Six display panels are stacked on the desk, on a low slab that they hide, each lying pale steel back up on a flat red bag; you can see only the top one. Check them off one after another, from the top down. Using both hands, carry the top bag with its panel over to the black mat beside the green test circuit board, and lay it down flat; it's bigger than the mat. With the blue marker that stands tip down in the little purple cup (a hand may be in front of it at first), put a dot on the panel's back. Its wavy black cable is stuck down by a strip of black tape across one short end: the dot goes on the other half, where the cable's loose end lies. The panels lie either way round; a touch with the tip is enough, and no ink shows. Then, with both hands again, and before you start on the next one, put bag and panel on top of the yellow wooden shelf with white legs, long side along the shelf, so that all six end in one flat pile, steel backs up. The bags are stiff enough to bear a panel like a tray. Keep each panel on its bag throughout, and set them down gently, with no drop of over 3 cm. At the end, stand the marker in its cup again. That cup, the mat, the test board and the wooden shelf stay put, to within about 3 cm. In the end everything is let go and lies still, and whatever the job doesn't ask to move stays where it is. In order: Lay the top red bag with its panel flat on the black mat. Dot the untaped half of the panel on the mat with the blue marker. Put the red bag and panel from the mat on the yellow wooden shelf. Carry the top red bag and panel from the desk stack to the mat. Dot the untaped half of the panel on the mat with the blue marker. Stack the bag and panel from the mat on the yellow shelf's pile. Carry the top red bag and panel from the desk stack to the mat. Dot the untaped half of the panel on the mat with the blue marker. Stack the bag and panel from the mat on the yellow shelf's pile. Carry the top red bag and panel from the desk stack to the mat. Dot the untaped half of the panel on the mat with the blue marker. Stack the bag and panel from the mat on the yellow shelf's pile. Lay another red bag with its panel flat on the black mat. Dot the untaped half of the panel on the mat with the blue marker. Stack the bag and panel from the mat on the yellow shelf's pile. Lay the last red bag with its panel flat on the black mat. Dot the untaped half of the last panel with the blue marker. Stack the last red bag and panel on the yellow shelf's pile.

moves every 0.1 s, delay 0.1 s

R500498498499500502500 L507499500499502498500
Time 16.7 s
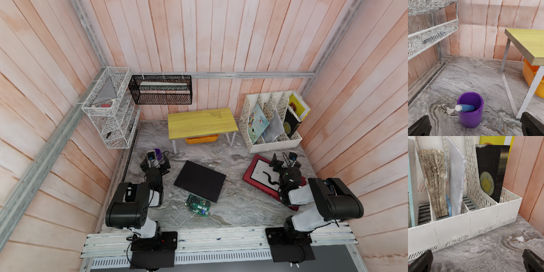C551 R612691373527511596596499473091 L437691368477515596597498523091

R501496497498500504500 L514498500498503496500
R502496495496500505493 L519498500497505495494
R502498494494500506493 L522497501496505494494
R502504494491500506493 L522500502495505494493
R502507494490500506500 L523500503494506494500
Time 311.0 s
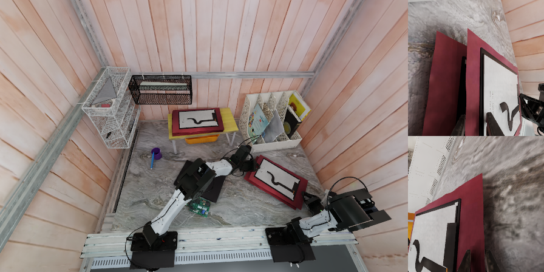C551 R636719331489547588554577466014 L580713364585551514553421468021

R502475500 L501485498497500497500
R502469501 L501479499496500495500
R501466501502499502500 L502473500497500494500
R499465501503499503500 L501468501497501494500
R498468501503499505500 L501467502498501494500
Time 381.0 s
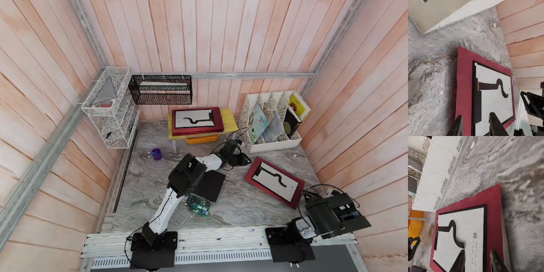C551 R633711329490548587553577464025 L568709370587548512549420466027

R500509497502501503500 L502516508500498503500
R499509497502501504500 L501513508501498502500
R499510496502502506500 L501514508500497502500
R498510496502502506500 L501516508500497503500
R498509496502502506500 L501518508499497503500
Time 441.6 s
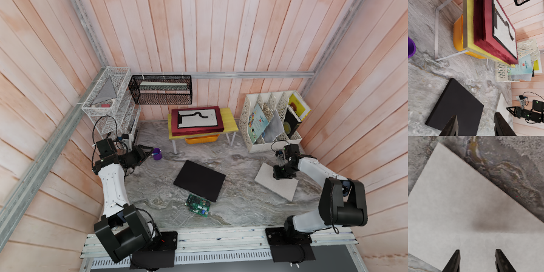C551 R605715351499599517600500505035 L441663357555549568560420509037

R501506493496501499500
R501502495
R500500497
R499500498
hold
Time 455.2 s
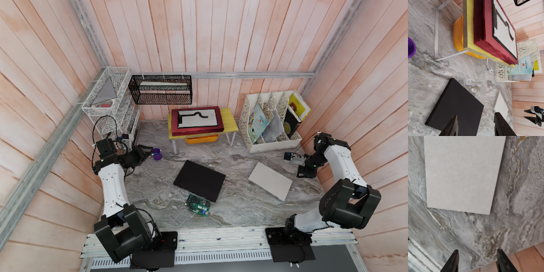C551 R621690345492600505547499588038 L441663357555549568560420509037

hold
hold
hold
hold
hold
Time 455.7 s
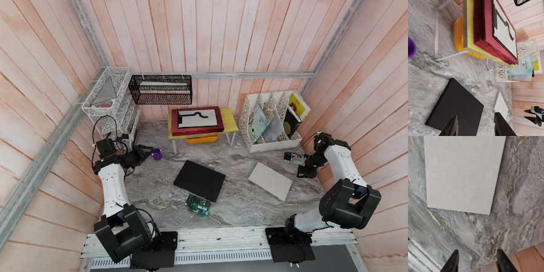C551 R621690345492600505547499588038 L441663357555549568560420509037

hold
hold
hold
hold
hold
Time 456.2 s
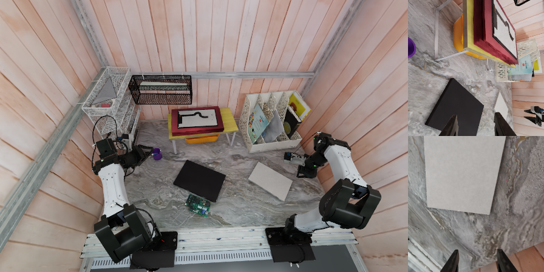C551 R621690345492600505547499588038 L441663357555549568560420509037

done
